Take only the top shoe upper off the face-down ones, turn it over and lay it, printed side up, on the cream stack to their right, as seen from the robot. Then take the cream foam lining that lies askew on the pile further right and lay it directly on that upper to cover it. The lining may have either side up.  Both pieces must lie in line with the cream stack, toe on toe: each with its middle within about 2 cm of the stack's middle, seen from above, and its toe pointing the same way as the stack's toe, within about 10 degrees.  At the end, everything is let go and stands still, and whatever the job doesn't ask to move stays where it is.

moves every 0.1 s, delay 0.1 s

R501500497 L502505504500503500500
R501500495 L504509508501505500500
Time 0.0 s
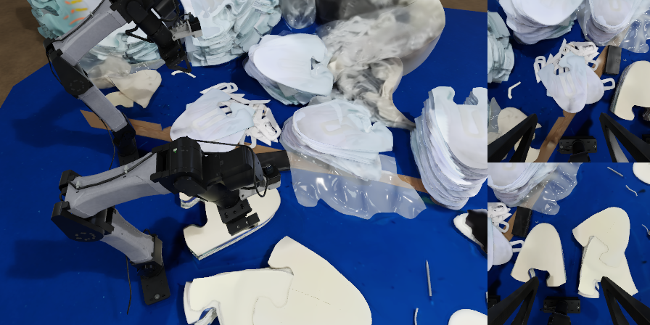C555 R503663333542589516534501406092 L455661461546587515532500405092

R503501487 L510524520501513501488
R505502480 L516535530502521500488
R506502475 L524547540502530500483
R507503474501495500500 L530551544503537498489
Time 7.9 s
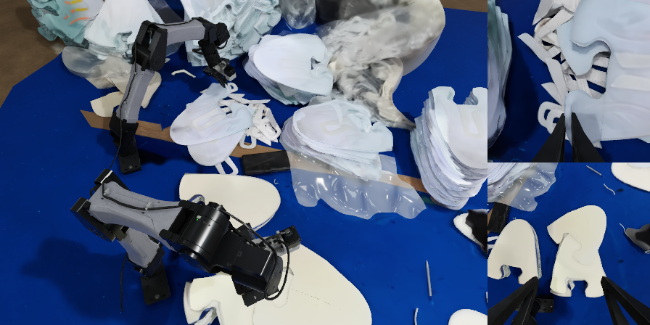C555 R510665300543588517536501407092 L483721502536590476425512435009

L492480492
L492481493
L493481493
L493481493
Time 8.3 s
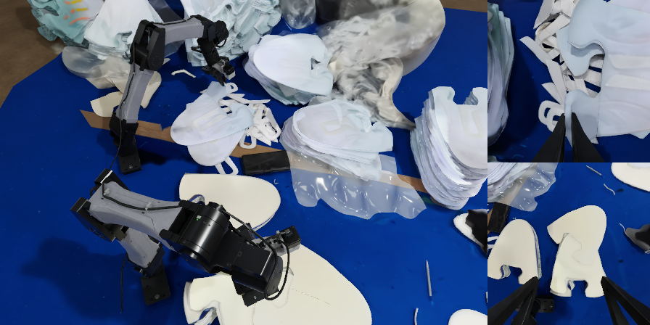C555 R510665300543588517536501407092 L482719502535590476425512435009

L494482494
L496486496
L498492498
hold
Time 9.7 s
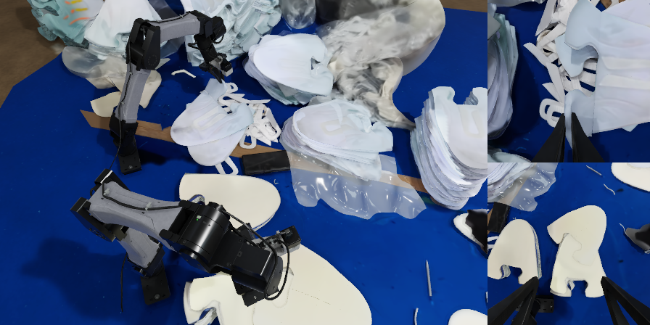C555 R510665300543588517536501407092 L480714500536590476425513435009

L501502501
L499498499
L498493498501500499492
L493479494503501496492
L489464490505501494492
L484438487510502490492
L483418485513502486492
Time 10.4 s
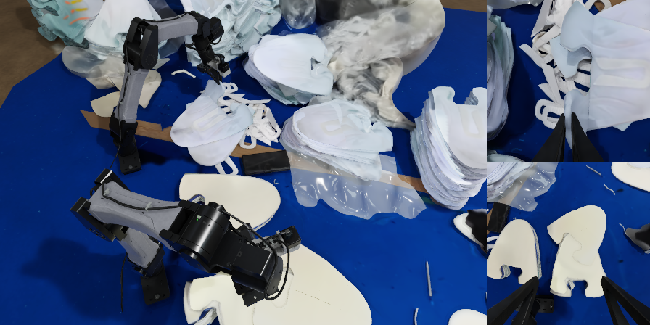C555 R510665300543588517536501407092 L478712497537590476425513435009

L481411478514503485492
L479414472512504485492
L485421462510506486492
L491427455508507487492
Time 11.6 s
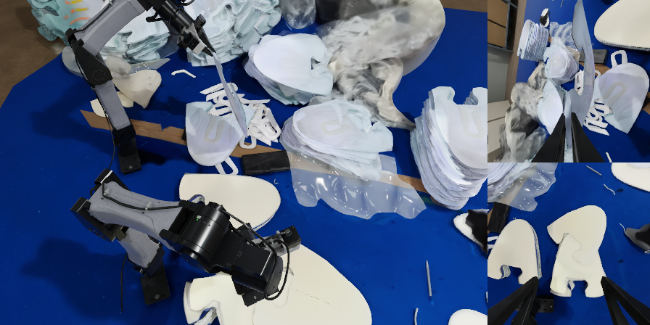C555 R510665300543588517536501407092 L480645449569570481428563470009

L528467422501508488491
L533472421500507487492
L538474421498507485491
L544476423497506484492
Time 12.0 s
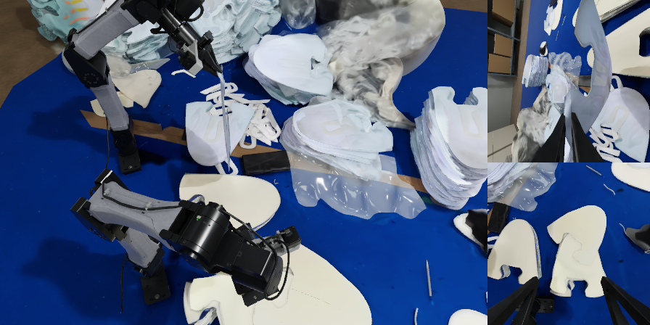C555 R510665300543588517536501407092 L485640418566567465426566485009

L558482434498503483492
L573487443499501481491
L590486462502496476492
L601479475504492469492
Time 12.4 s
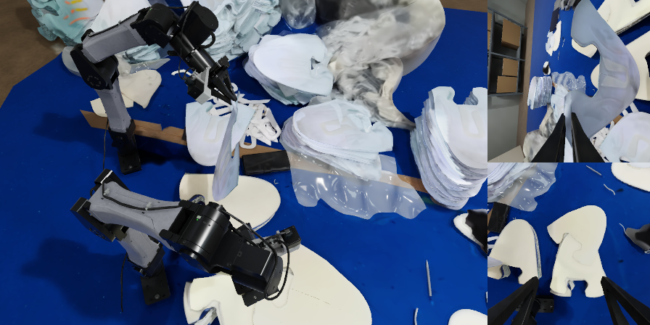C555 R510665300543588517536501407092 L498642394565562456429570495009

L611472489506489463492
L617468497508487458492
L568485498505490475491
L515504497502492492492
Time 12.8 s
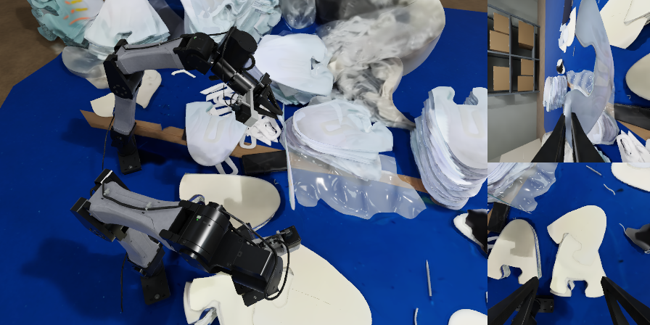C555 R510665300543588517536501407092 L528648389577551463444583497009

L460510494499494502492
L431507490497495504492
L421498489495494501492
L426497490494493499492
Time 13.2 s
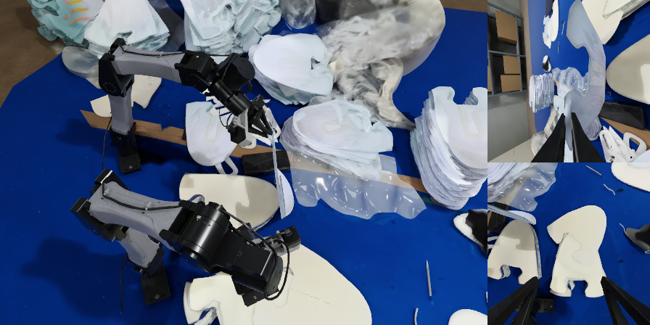C555 R510665300543588517536501407092 L515664387569564466433574501009

L432510491494492501492
L435522492494492504492
L432531491494492505492
L429534491494491505492
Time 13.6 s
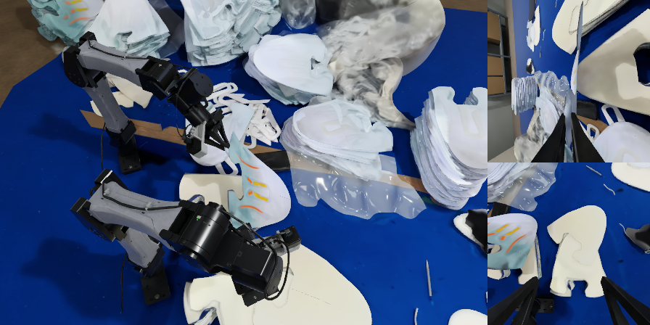C555 R510665300543588517536501407092 L486676383560572464423564501009

L436538492494491504492
L446540493494490504492
L464545495494489505492
L476548494493489505492
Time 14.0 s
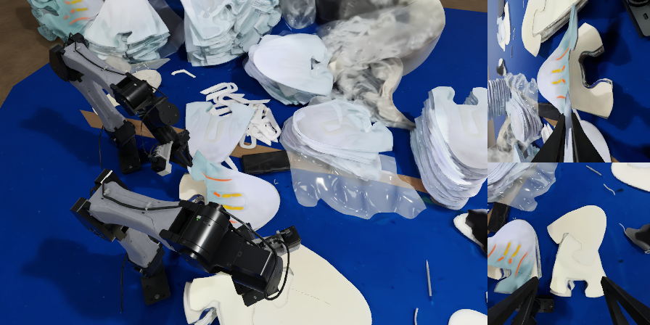C555 R510665300543588517536501407092 L459696381547581464414551502009

L490545494493489505492
L497541492492491504492
L506532489491492503492
L509531486491494504492
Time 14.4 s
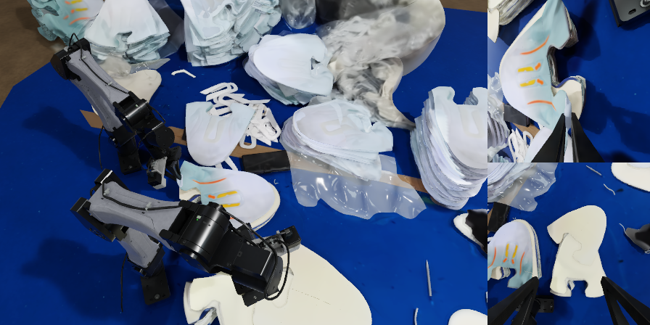C555 R510665300543588517536501407092 L449716383536587468407537497009

L512521486492495502492
L514513487492496499492
L515501489492496496492
L515496490493496495492
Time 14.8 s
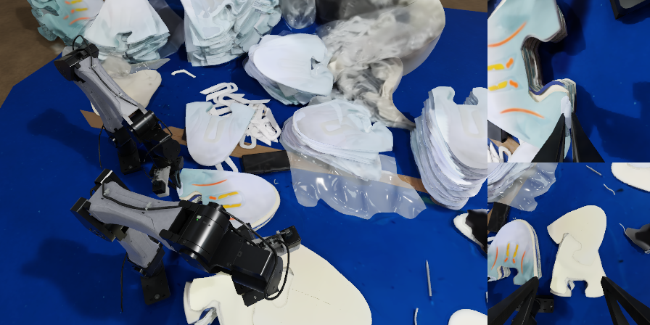C555 R510665300543588517536501407092 L448726382529589466405529495009

L514494492495496495492
L513494493496496495492
L512495494496496496492
L512495494496496496492
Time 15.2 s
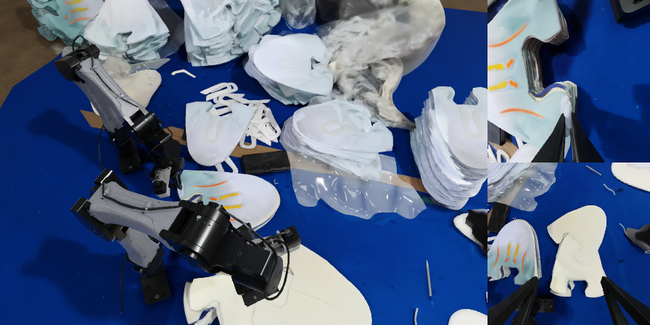C555 R510665300543588517536501407092 L448726381530588464405530494009

L510496495497497496492
L508496497498498497492
L505498499
L503499501
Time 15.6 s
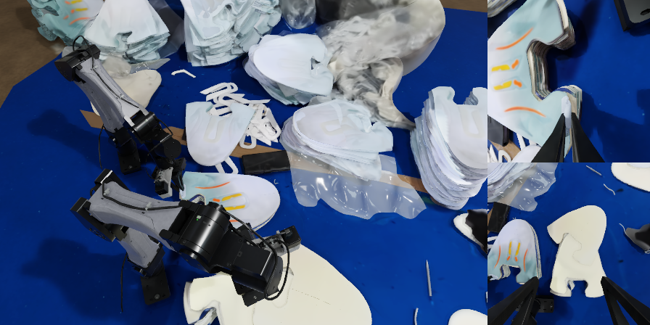C555 R510665300543588517536501407092 L450725379533586462406532490009

L502500501
hold
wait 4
L500506502
L500512501
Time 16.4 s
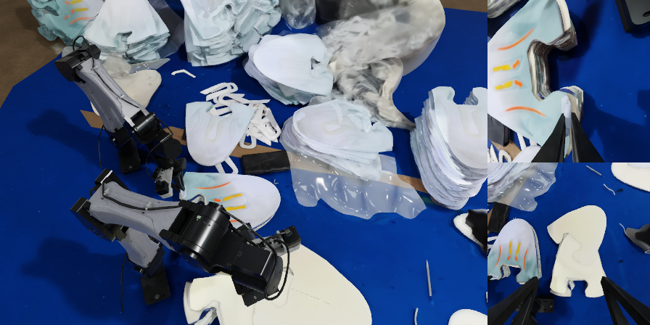C555 R510665300543588517536501407092 L451725379534586462406532490009

L500511501
L500507501
L500502500500500499518
L499501501500500500518
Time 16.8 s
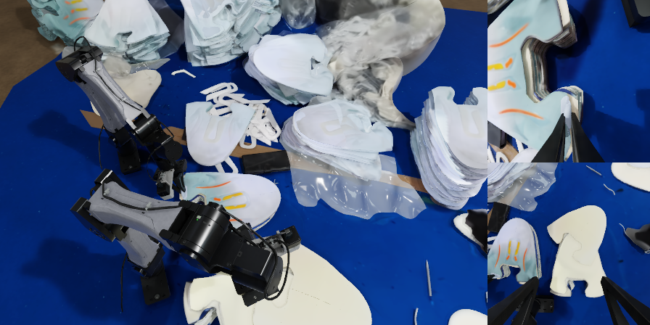C555 R510665300543588517536501407092 L451727379534586462406533490010

R501507502500497500495 L498495501500500500514
R502514505500494500495 L496489503
R505536513499483501480 L494470507500498501500
R508554520499474502483 L493450512500496501500
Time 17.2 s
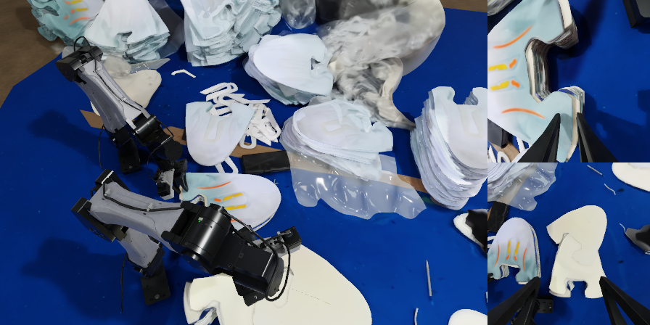C555 R511668300542589518537501407083 L451726379534586463406533490025

R512567529498464501471 L498437524497486501500
R516571533498458498480 L500437537495476502500
R519573532499457498473 L498452555493464507500
R519572530499459498483 L497462565492456510500
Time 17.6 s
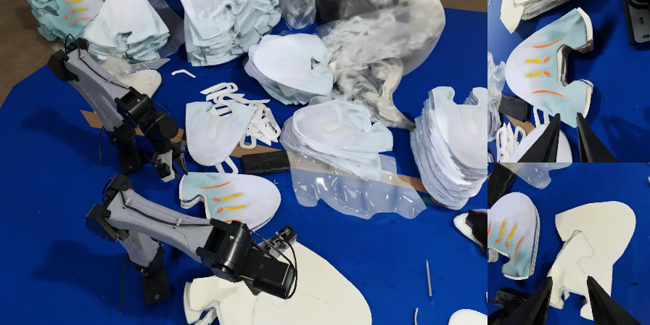C555 R512689307529592528564503423048 L454708386542583463410534473025

R515553523500467497486 L499465568490451510500
R510537519501475496494 L500463567488449509500
R505518513501484496500 L500461566487448508500
R500510511502490498500 L500461565487448507500
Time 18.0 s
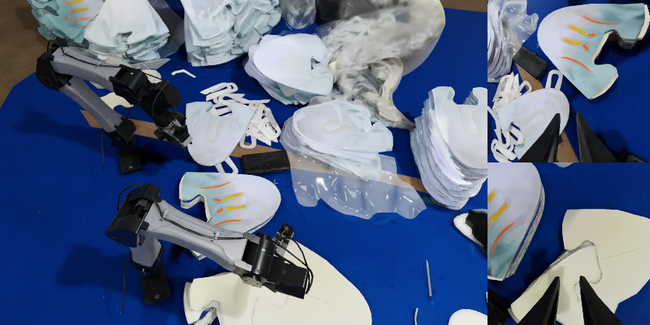C555 R518705312521592533584501446030 L457698408551584480434523428025

R497507510503494500500 L499461564487448506500
R494507510504496502500 L500464563487448507500
R493507510504496503500 L500468559487451508500
R492508511504497503500 L499471555488454508500
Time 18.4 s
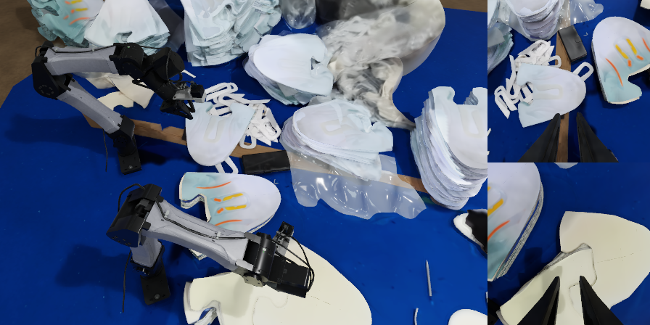C555 R519705312522592533586497449030 L461685430554584499483510402025

R493507509504497503500 L496478539490465506500
R495505507503498502500 L493484526493474505500
R498501503 L491491510495486504500
R498500502 L492494504497492502500
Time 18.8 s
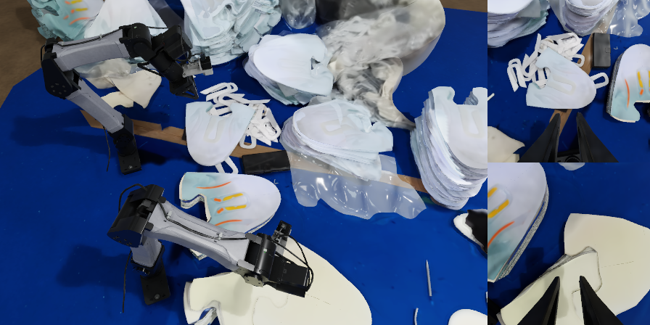C555 R518707314520591536587500452030 L463679444548587510519501402025

R498500501 L493495500499496501500
R498500500 L494494500
R498500500 L495494500
L495494499
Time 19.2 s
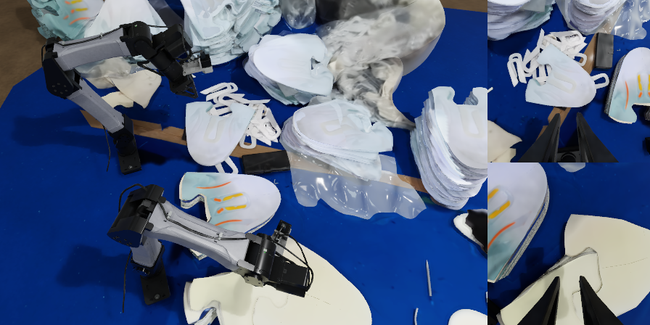C555 R518707315520591536588500452030 L462679444546588510524499403025

L496494499
R498501500 L498494500
L498496499
L499497499
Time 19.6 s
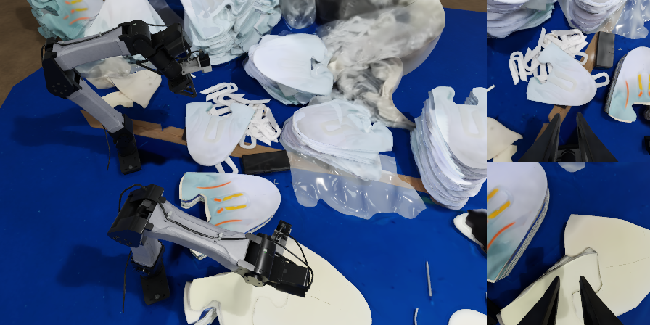C555 R518707315520591536588500452030 L461678444545589511525499403025

L499498499
L500498500
L500498500
hold
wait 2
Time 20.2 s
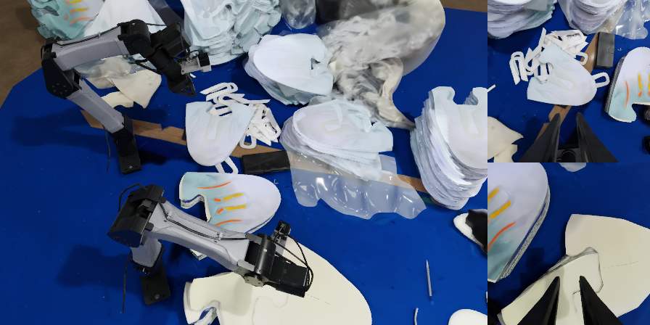C555 R518707315520591537588500452030 L461678444545588511525500403025

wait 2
R502507507
R505514513
R511528526
R521537534499501497500
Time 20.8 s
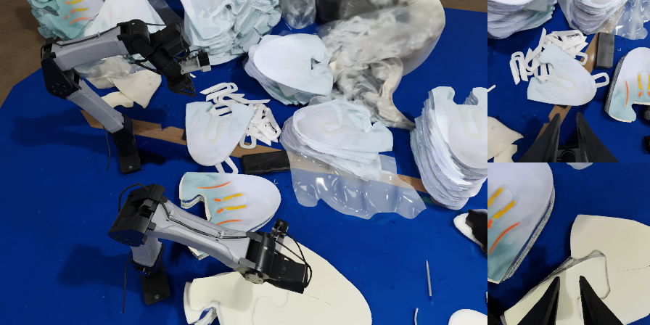C555 R516710318516591538589504454030 L461678444546588511525500403025

R523542527499502496500
R525541516498504494500
R525530502497506492500
R524520497497505491500
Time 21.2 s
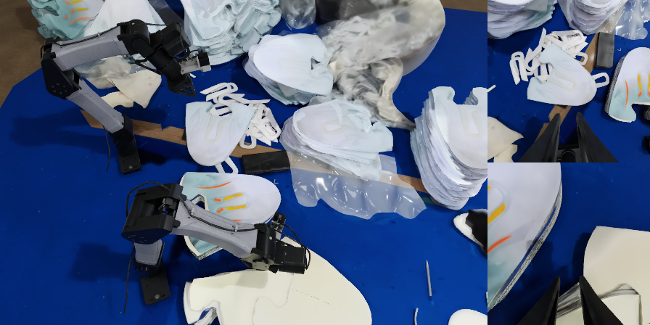C555 R516725329511591540590508456030 L461678444546588511525500403025

R522509495497504491500
R519503495497503493500
R516500495497503494500
R514500495497503495500
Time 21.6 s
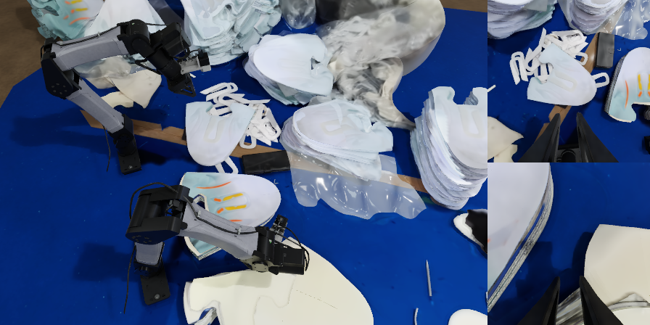C555 R519728329515591539589505455030 L461678444546588511525500403025

R513500495497502495500
R512500495497502496500
R510500496498502497500
R507500497498502498500
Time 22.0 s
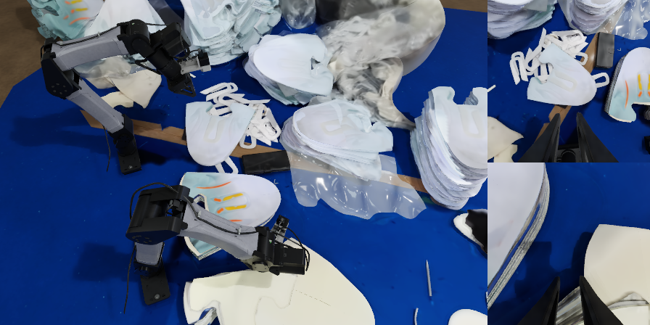C555 R520728328516591538588503453030 L461678444546588511525500403025

R505499498
R504498499
R502498500
R501498500
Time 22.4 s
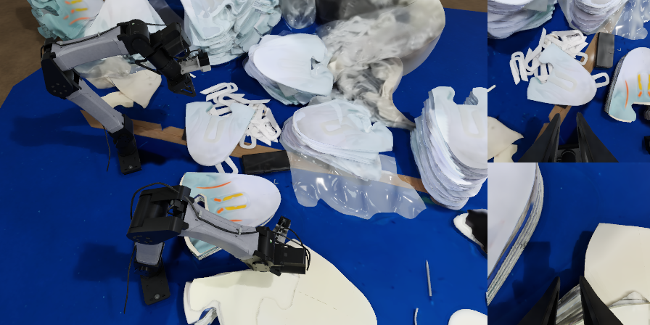C555 R521729328518591536588502452030 L461678444546588511525500403025

R501498500
R501498500
R501498500
R501498500
R501498500
R501498500
R501498500
R501498500
R501490500
R500482499
R500468488501502499500
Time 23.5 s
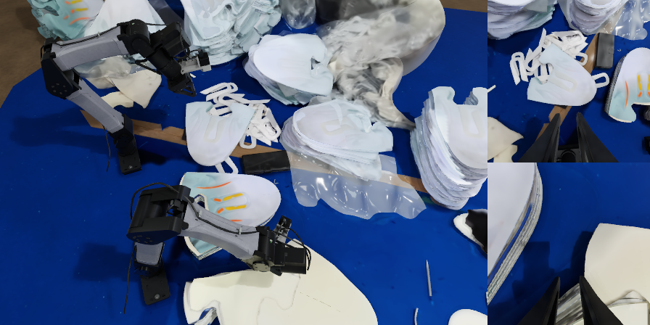C555 R522728327519591536588501452030 L461678445546588511525500403025

R496458477501504500500
R493457473501504501500
R491461472501504501500
R486476484501501503500
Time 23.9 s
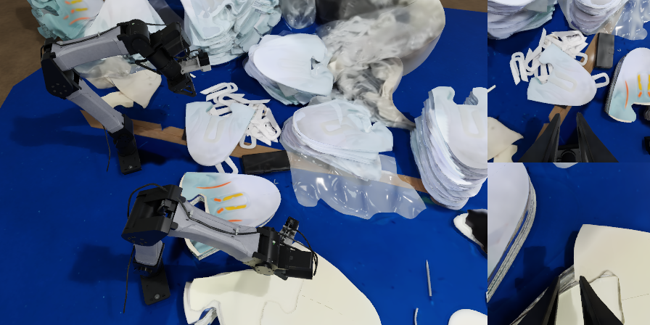C555 R526718321524591534585498448030 L461678445546588511525500403025

R484488495502500504500
R485493500502499503500
R488493500
R491493499
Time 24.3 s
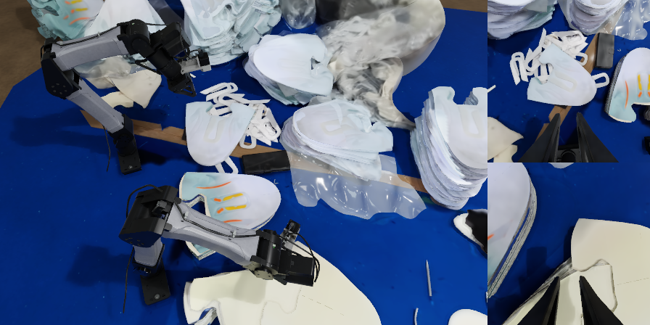C555 R524715319522591534585500447030 L461678445546588511525500403025

R491493499
R492493500
R494496501
R496499502
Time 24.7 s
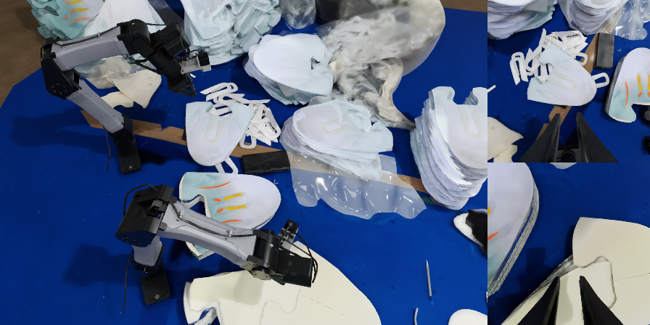C555 R523713318522591534585499447030 L461678445546588511525500403025

R498502502
R498503501
R499503501
R499503501
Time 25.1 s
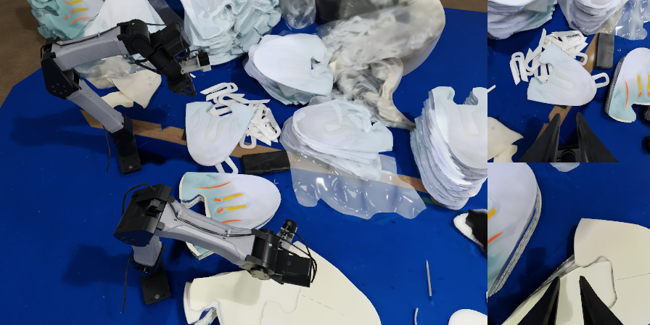C555 R522712318522591535585500448030 L461678445546588511525500403025

R499503500
R499503500
R499503500
R500502500
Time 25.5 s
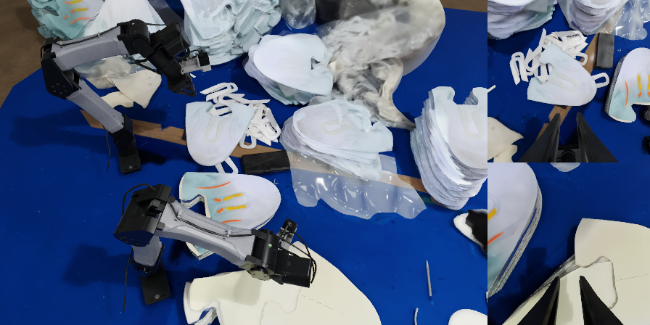C555 R522713319522591535585500448030 L461678445546588511525500403025

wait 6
R509507506
R518514512500499500500
R525527516500498500500
R530535519
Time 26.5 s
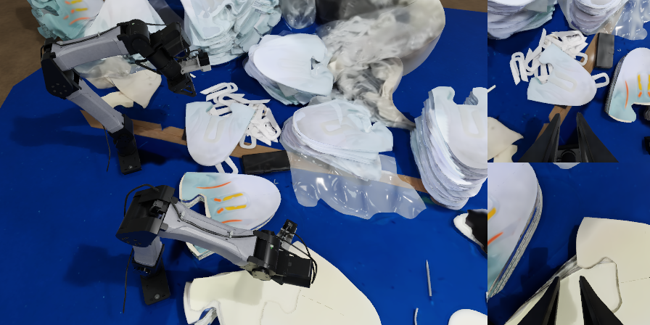C555 R522715320519591536585503448030 L461678445546588511525500403025

R527531513499499497500
R521524507499500495500
R515514502498501495500
R510509502499501497500
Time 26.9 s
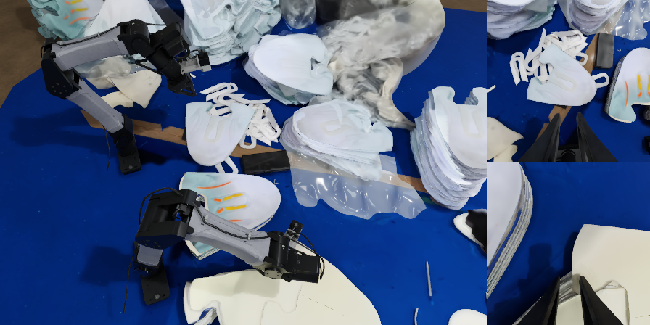C555 R527724323518591537586503450030 L461678445546588511525500403025

R509506503
R507506503
R506506503
R506505503
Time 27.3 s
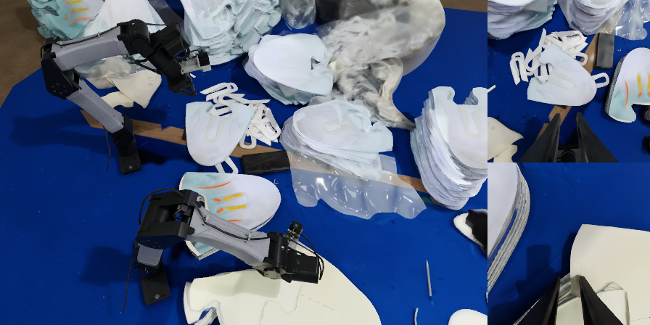C555 R528725323519591537586502449030 L461678445546588511525500403025

R504505503
R503503502
R502501500
hold
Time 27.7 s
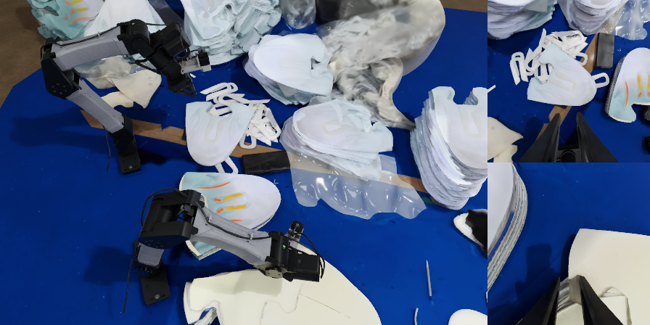C555 R529726324520591537586502449030 L461678445546588511525500403025

hold
hold
hold
R500500499499500500470
R500500499499500500470
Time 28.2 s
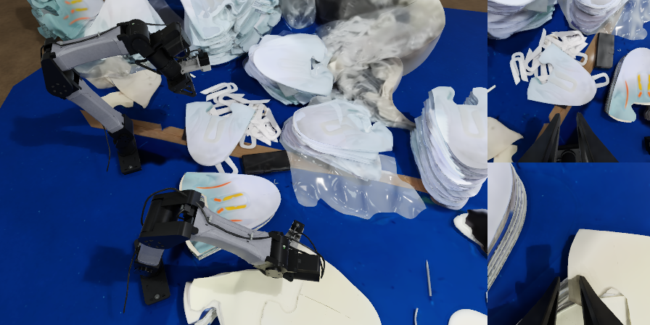C555 R529726324520591537586502449020 L461678445546588511525500403025

R500500499499500500489
R500500499499500500491
R500500499499500500491
R500500500500500500491
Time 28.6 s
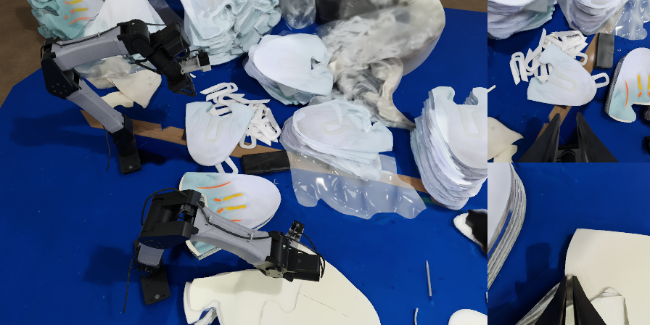C555 R529726324520591536586501449009 L461678445546588511525500403025

R502490499
R504479497501500501491
R510459495501500502491
R514441492502500503491
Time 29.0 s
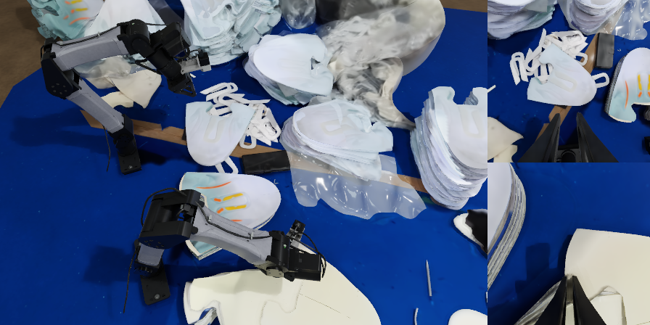C555 R531724323521591536586501449009 L461678445546588511525500403025

R508445492503500505491
R497457495503500508491
R485480498504499510491
R483492498504499510491
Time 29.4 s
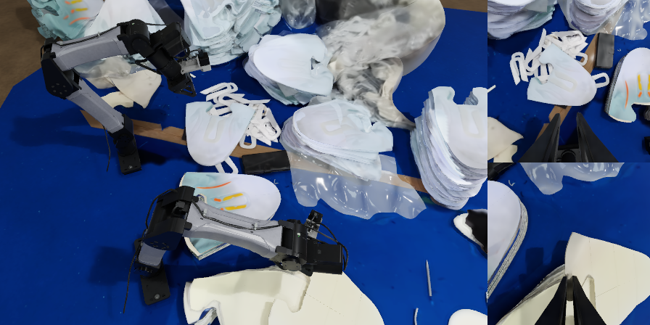C555 R538707322523591535586498449009 L461678445546588511525500403025

R486497498503499507491
R491495498503499504491
R495493498
R496492497
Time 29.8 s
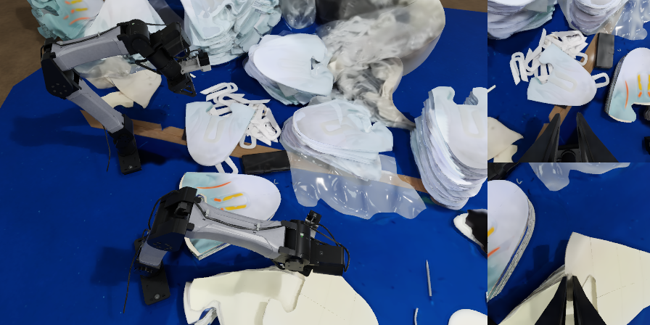C555 R535708322517592536586504449009 L461678445546588511525500403025

R498493498
R498496500
R499498502
R499500503
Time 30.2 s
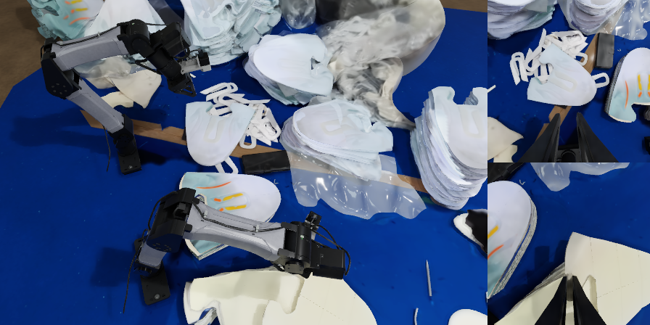C555 R535706321516591537586505449009 L461678445546588511525500403025

hold
hold
hold
hold
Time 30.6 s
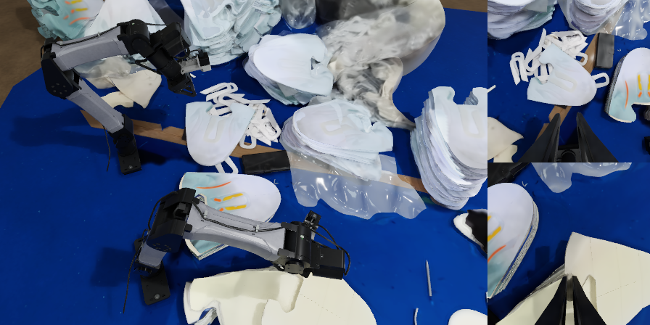C555 R534706321516591539586506450009 L461678445546588511525500403025

hold
R502498499499500499491
R503495499499500498491
R507486497497500495491
R510478495496500493491
R514466492494499489491
R515457490491498486491
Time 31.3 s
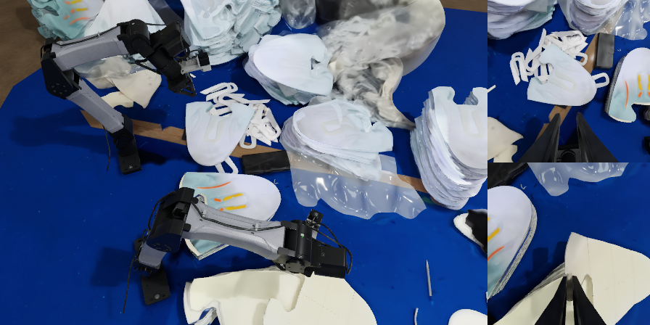C555 R537703321520590538587502450009 L461678445546588511525500403025

R515446492489497483491
R515436494488496480491
R513423500487494476491
R511414508487492473491
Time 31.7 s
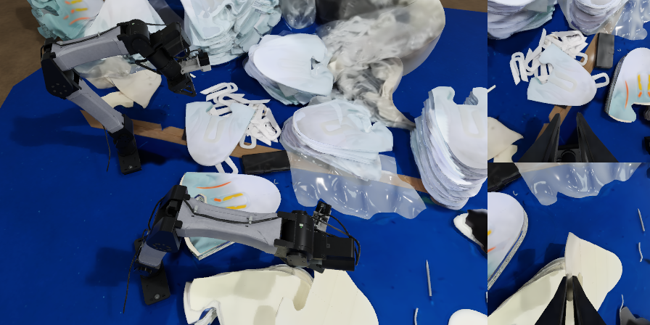C555 R543690319532589533587486452009 L461678445546588511525500403025

R507410521488489471491
R504410530488488471491
R499419542489487473491
R497425551490486474491
